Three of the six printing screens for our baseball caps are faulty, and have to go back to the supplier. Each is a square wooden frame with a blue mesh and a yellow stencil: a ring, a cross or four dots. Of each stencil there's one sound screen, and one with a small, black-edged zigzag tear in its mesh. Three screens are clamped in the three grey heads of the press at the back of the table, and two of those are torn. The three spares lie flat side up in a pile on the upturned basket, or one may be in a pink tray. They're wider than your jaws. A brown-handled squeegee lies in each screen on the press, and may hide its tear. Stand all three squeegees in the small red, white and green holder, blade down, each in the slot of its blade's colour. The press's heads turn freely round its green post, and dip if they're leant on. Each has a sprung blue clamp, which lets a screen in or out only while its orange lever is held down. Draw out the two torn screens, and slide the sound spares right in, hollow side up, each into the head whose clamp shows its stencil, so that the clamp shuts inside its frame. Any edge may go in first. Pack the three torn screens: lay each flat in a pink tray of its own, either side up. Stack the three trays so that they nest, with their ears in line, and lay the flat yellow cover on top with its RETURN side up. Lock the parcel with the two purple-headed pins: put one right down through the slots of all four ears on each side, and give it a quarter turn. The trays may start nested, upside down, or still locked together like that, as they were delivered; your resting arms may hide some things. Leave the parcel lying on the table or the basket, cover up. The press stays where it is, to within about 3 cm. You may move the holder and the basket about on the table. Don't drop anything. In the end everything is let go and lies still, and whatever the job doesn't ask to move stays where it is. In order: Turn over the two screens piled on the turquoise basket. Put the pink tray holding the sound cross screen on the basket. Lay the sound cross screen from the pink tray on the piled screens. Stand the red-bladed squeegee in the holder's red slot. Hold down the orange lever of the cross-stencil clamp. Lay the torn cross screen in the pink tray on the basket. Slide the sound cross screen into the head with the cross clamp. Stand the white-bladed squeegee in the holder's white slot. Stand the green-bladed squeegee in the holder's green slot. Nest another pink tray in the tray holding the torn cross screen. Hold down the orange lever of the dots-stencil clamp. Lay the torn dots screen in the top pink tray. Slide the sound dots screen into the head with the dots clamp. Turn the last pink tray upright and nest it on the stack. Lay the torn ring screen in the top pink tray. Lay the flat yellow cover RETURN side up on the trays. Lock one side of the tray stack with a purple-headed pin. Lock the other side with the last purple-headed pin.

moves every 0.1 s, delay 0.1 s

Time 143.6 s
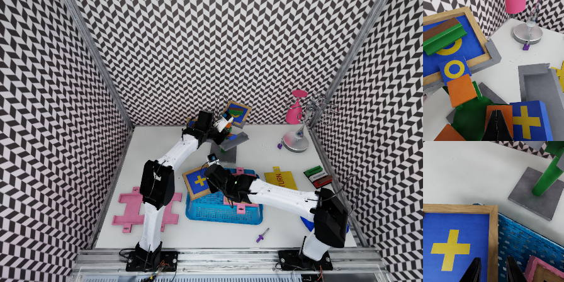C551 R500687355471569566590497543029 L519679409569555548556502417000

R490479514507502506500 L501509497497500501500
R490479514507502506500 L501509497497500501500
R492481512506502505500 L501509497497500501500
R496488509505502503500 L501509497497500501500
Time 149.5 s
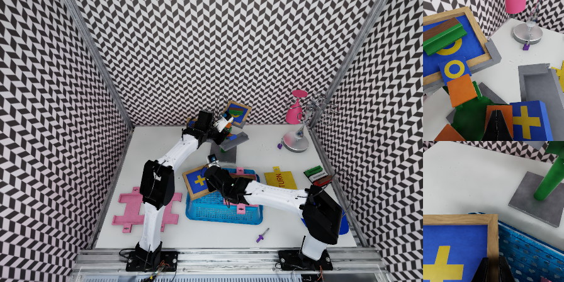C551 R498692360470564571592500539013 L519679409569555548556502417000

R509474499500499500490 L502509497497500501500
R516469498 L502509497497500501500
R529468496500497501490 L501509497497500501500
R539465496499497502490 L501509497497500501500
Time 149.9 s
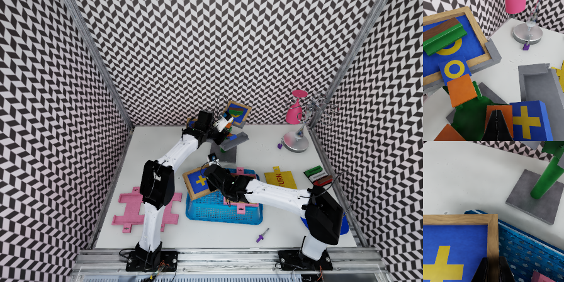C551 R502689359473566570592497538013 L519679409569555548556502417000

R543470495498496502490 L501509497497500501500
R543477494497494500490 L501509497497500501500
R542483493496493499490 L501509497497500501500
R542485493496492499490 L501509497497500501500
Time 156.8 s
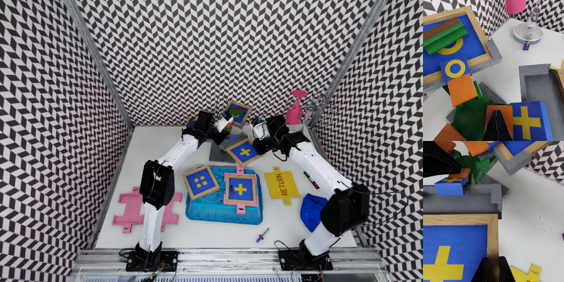C551 R548674387469578554587500550013 L519679409569555548556502417000

R497502508 L502509497497500501500
R496502510 L502509497497500501500
R495503510 L502508497497500501500
R494504510 L502508497497500501500
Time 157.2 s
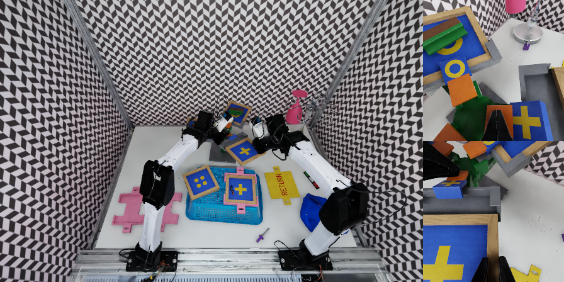C551 R547674388469578554587500549013 L519679409569555548556502417000

R494504510 L502509497497500501500
R494504510 L502508497497500501500
R495503509 L502508497497501501500
R495503509499501499490 L502508497497501501500
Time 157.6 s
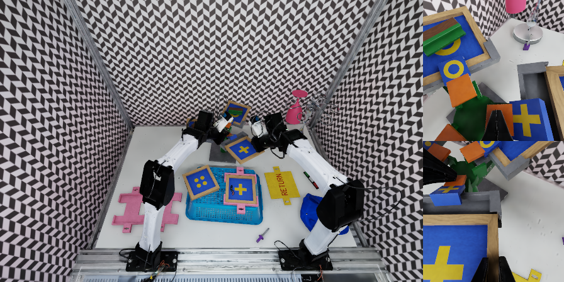C551 R547675391469578554587500549013 L519679409569555548556502417000

R494504510 L502508497497501501500
R494504511 L502508497497501501500
R493504513 L502508497497501501500
R493504513 L502508497497501501500
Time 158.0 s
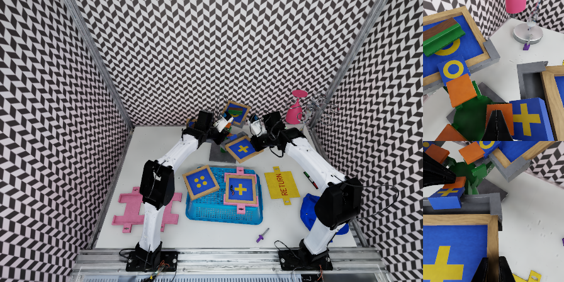C551 R546675392470579554587500549013 L519679409569555548556502417000

R493504513500502500490 L502508497497501501500
R493503513 L502508497497501501500
R493502513501502501490 L502508497497501501500
R493502511 L502508497497501501500
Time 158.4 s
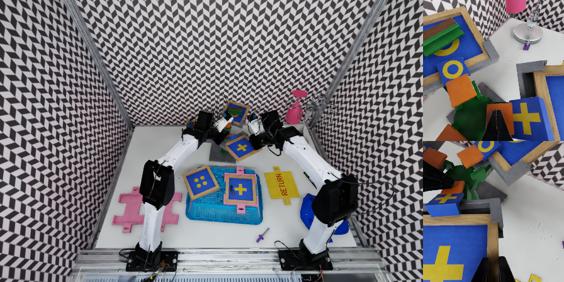C551 R545676394471579554587499549013 L519679409569555548556502417000

R495501509 L502508497497501501500
R495501509 L502508497497501501500
R495501509 L502508497497501501500
R495501509 L502508497497501501500
R495501508 L502508497497501501500
R496501508 L502508497497501501500
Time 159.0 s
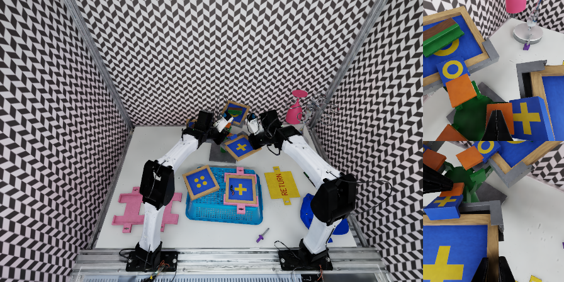C551 R544676395471579554587499548013 L519679409569555548556502417000

R496501507 L502508497497501501500
R497501507 L502508497497501501500
R497501506 L501503499497500501500
R498500506 L499498501497500501500
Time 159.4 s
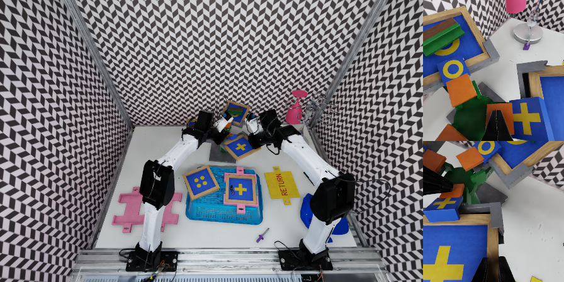C551 R544676395471579554587499548013 L519679409569555548556502417000

R498500505 L499493501497500501500
R499500504 L501489503
R501499503 L502485504
R501498503 L502482506
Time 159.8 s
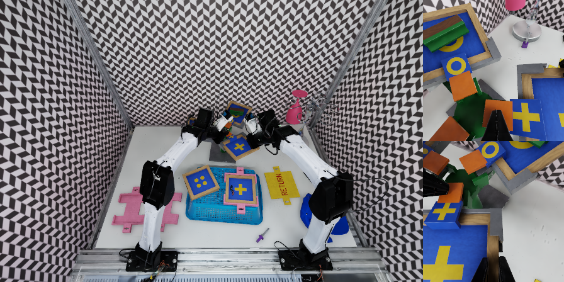C551 R542676395470579554588501548013 L518677407567559545556499417000

R501498503 L502476508
R501498503 L503468509504500498500
R501499502 L504469511506500497500
R501498502 L504469512508500496500
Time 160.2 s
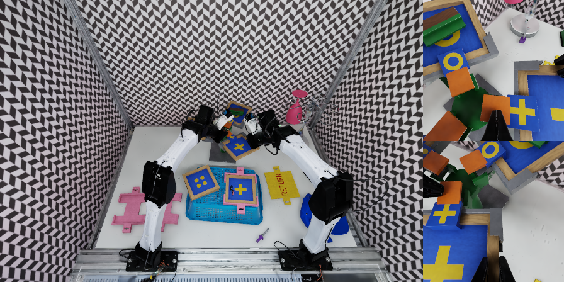C551 R542676395470579554588501548013 L517676405565565540556494418000

R501499502 L505469514511500495500
R501499502 L506468517512500494500
R501498502 L507468518513500494500
R501499502 L507468518513500493500
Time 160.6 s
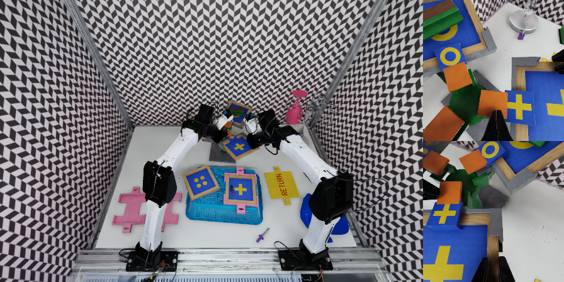C551 R542676395470579554588501548013 L517676405564566539556493418000

R501499502 L506469517513500494500
R501499502 L506474515512500494500
R501498502 L505477512510500495500
R501498502 L504484509508500496500
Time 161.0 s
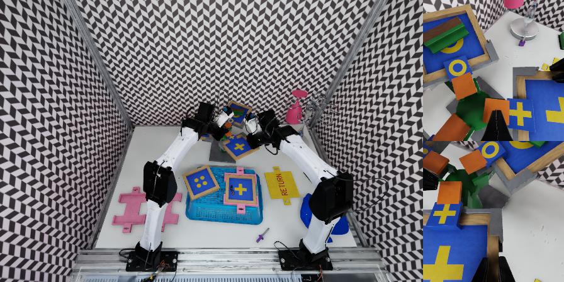C551 R542676395470579554588501548013 L518672407566561543556497417000

R501499502 L503488506505500497500
R501499502 L502491504503500498500
R501499502 L500494501
R501499502 L500498500
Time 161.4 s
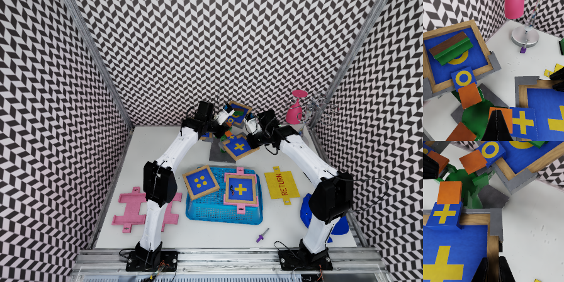C551 R542676395470579554588500548013 L519669409568557546556499417000

R501499502
R500499502 L500502499
R501499502 L499502499
R501499502 L499502499
R501499502 L499502499
R501499502 L500502499
R500498502 L500502498
R501499502 L499502499
R501499502 L499502499
R500498502 L499502499
R501499502 L500502498
R501498502501500500514 L499502499
R501498502501500500514
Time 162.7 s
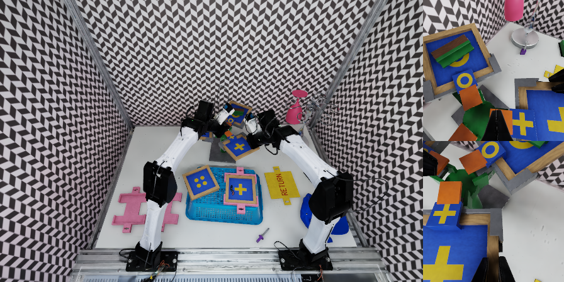C551 R542676396470578554588500548013 L519668409568557546556499417000

R501499502501500500512
R501501494
R502502490497498498500
R502503490497498498500
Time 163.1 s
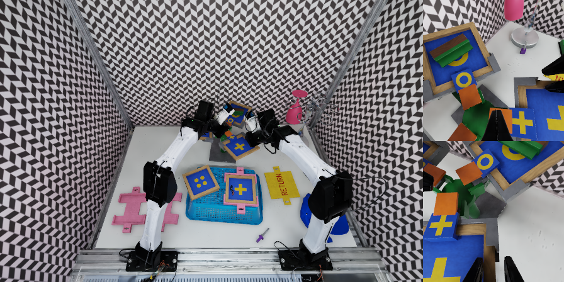C551 R542675399470576558589499546025 L519669409568558545556499417000

R501496492497498498500 L493499503500499500500
R500489494497498499500 L485497507500497500500
R498481497 L472494514500494500500
R498480500 L461491520501492500500
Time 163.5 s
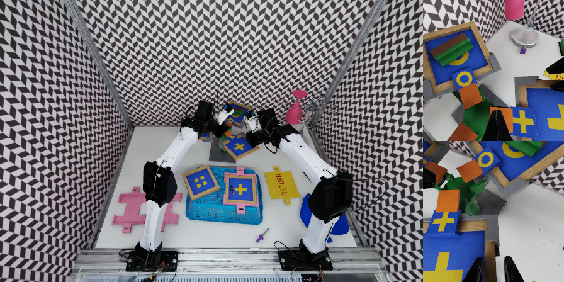C551 R542671398470576558589499546025 L517669410567558546557499418000

R498491499497499498500 L460488521501491500500
R499500497495499498500 L460484521502492500500
R499505496495499498500 L462481521503492499500
R499505496496498498500 L467485518502493499500
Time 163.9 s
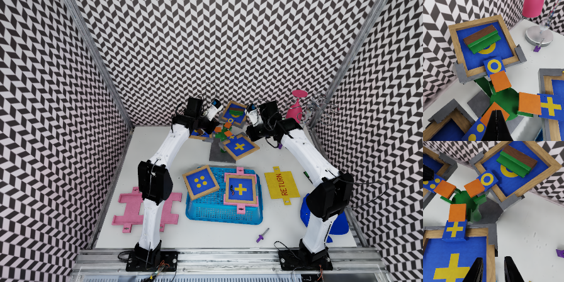C551 R542666399470576558589499546025 L504666416563558552565499424000

R497502496497498498500 L472493516500494500500
R496500496497498498500 L478496513500495500500
R492498493497498499500 L487499509
R489498491497497499500 L492503506
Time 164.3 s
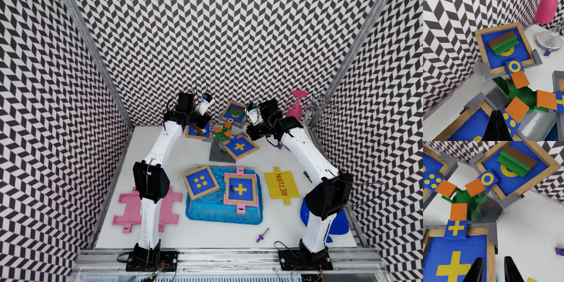C551 R542664399470576558589499546025 L497663420560557556569500427000

R480496482496496498500 L496504505
R470492475496494498500 L497504505
R469492474496494498500 L497503505
R469499471495494498500 L497503505
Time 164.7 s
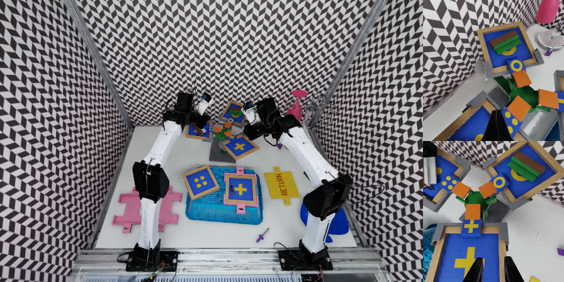C551 R534659393467576556586499552025 L496663420560557556569500427000

R470507470494495498500 L497503505
R468510467494495497500 L497501504
R476508475495496498500 L498499502
R481512478496497498474 L499498501
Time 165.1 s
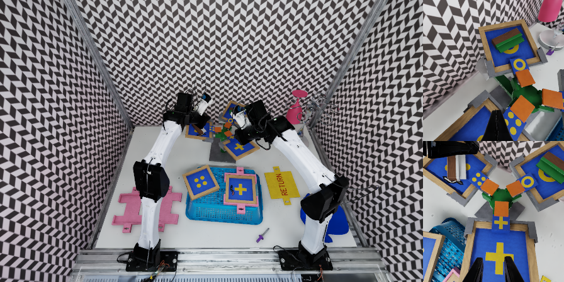C551 R524659385464579551582500558025 L496664421559558556569499428000

R485514481496498498474
R484517480497499498491
R483511481498498500500
R484506483
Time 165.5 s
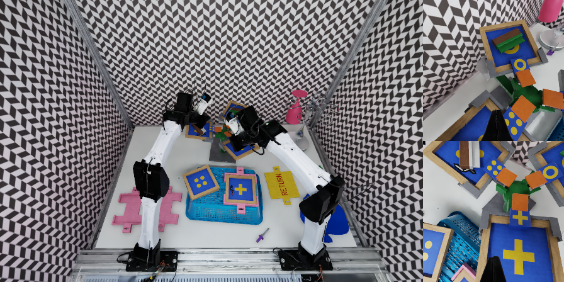C551 R519666380466582546580500560000 L496664421559558556569499428000

R490498488
R493496491
R494496491502499501500
R494498491
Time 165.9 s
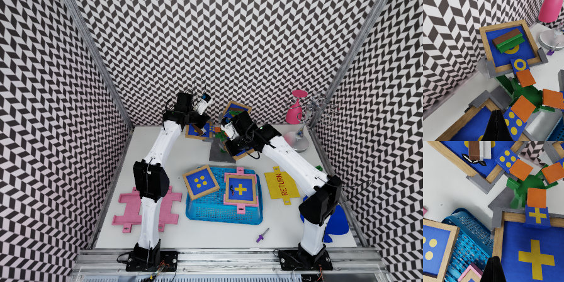C551 R517667378465582545580501560000 L496664421559558556569499428000

R493499490
R493501490
R494498490
R496495492502500502500
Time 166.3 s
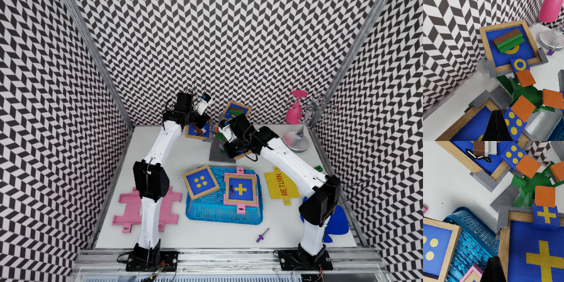C551 R515670377466583544579501561000 L496664421559558556569499428000

R498492494503500502500
R499491495503500502500
R499492495
R499493494
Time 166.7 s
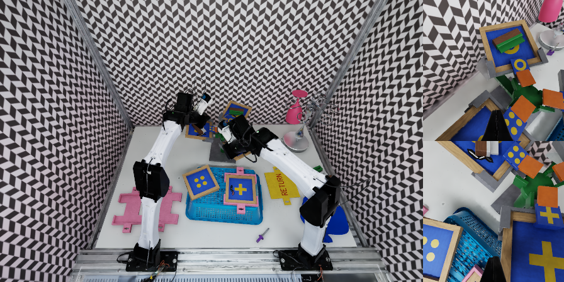C551 R515670377465582545580500560000 L496664421559558556569499428000

R499494495
R499496497
hold
hold
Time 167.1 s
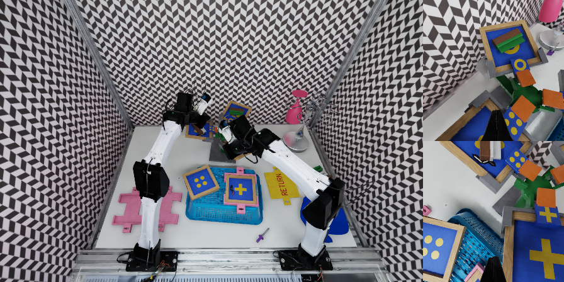C551 R514667376464581547579500561000 L496664421559558556569499428000

R501502500
hold
hold
R498510497
R496519493498500499500
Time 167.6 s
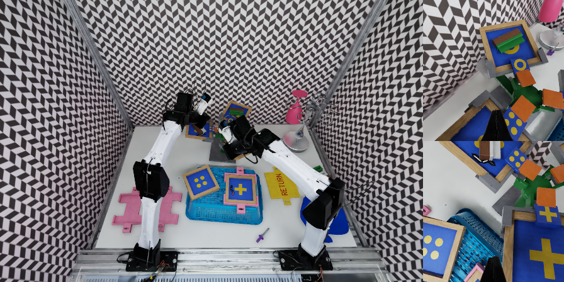C551 R514668375464581547580500561000 L496664421559558556569499428000

R500523494
R503519498499501500500
R512508503500503500500
R518499506500504500500
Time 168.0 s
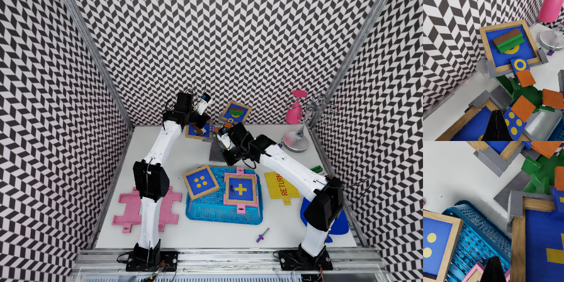C551 R515677372467584543579500561000 L496664421559557556569499428000

R528493509499506499500
R540495512497508498500
R547499514496510497500
R549501514495510497500
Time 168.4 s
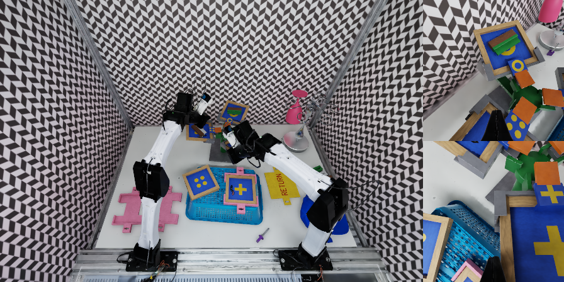C551 R524676376470584545584500554000 L496664421559557556569499428000

R540501510496508498500
R538501513498508499500
R537500516500508500500
R534501516500508500500
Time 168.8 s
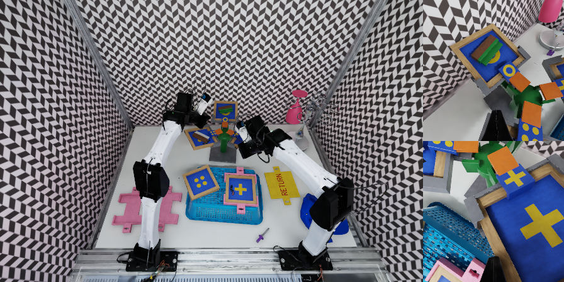C551 R536676381476585547590500545000 L496664421559557556569499428000

R533501522503508502500
R531500527505507503500
R522500522505505502500
R519498525507504503500
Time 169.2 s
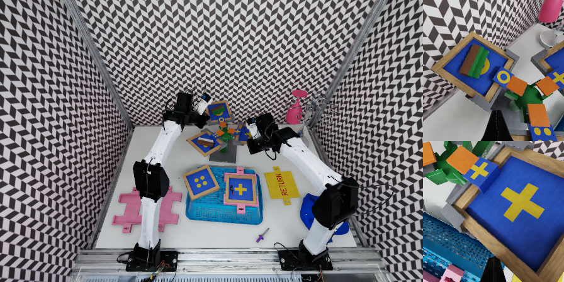C551 R547676388481583552594500535000 L496664421559557556569499428000

R515498528508504503500
R515500530509503503500
R516500532510504503500
R512503530509502503500
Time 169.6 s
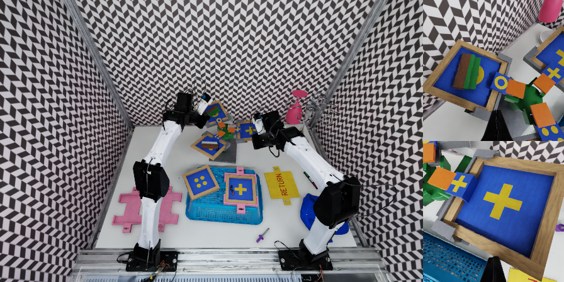C551 R552675395481578560595500530000 L496664421559557556569499428000

R508505528508501502500
R506505526507501502500
R505508524505500501500
R504511520503500501500
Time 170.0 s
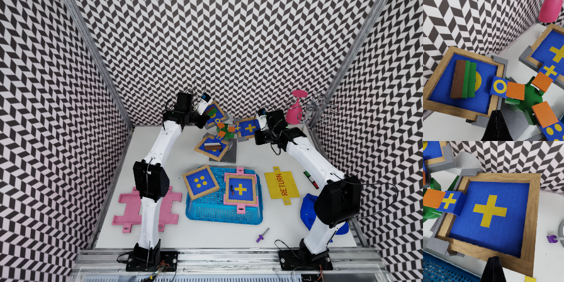C551 R554672401481571567596500527000 L496664421559557556569499428000

R503511517
R502502512
R501494508
R501486507
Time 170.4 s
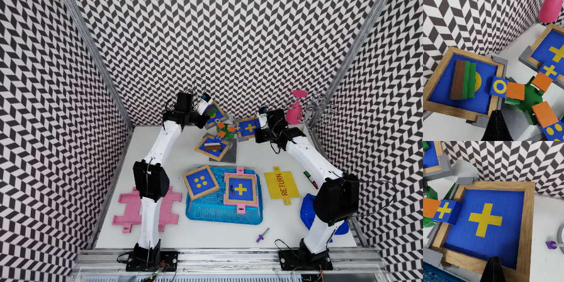C551 R554672404481570569596500526000 L496664421559557556569499428000

R502482505
R502492504497499499500
R503505503496499499500
R503515502494499498500
